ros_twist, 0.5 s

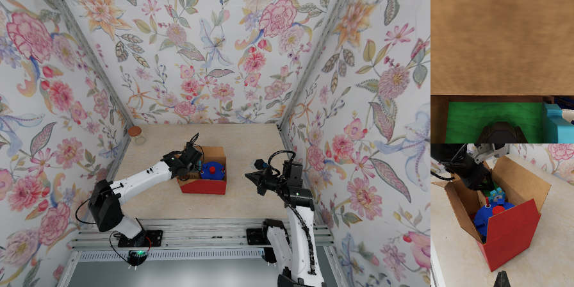R 193 -196 262, 51 76 -41, 83 -56 -1, 0. L 324 72 153, 61 -4 -79, -7 -100 0, 22. Camera -121 -50 881, 63 -1 -78, -2 -100 0

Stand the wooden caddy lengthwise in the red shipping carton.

right_twist: {linear: {x: 0.000, y: 0.000, z: 0.000}, angular: {x: 0.00, y: 0.00, z: 0.00}}
right_gripper: {position: 0.000}
left_twist: {linear: {x: 0.023, y: -0.013, z: 0.039}, angular: {x: -0.06, y: -0.18, z: -0.01}}
left_gripper: {position: 0.038}
